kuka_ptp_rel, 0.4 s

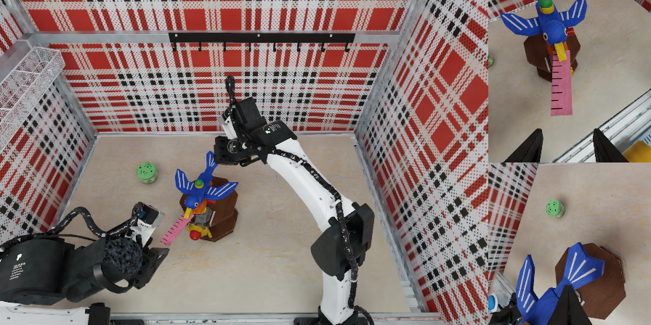R joints 33 108 115 -56 -19 26, 386 6 283, 36 61 -71, 34 -79 -51, 0. L joints -80 55 75 -75 -31 -38, 121 121 292, 59 -39 -71, -53 -85 2, 47. Camera -124 -61 876, 64 -1 -77, -1 -100 1

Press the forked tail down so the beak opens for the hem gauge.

R: PTP_REL {A1 -1.52, A2 -1.70, A3 0.52, A4 -2.49, A5 -1.00, A6 -1.26}
L: PTP_REL {A1 0.08, A2 0.08, A3 0.34, A4 -0.47, A5 0.07, A6 0.10}
L: GRIP(47.2)
